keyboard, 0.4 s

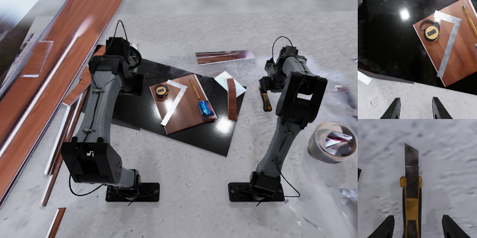R 395 831 611, 1 98 21, 100 -2 7, 60. L -172 638 484, 7 91 40, 99 -1 -13, 41. Camera 874, -2 87 49, 100 2 0

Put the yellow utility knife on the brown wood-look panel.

R> a1 f2 s1 x1
